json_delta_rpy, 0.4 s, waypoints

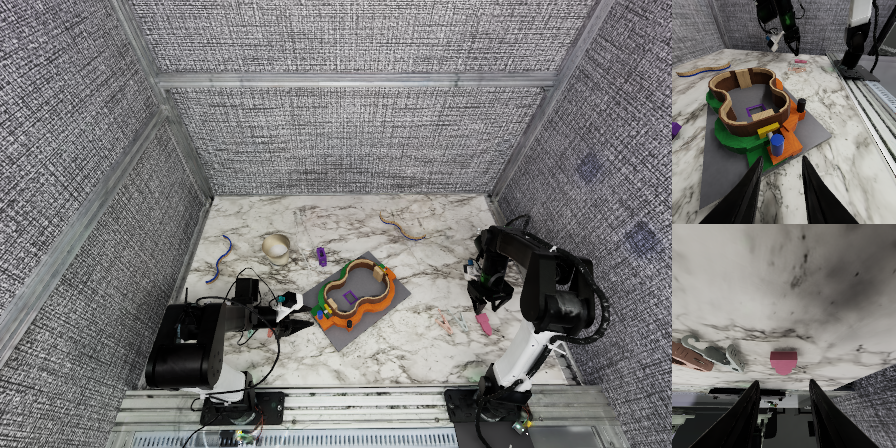R 237 -364 50, -38 -7 -92, 17 -99 0, 49. L 214 152 64, 14 -93 -33, -99 -16 3, 38. Camera -127 75 880, 64 -1 -77, -1 -100 0

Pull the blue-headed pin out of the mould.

{"right": {"position": {"x": -0.3, "y": -0.2, "z": 0.0}, "rotation": {"roll": 0.0, "pitch": 0.1, "yaw": 0.0}, "grip": 0.54}, "left": {"position": {"x": 14.3, "y": -26.8, "z": -10.1}, "rotation": {"roll": 1.1, "pitch": -1.3, "yaw": 0.9}}}
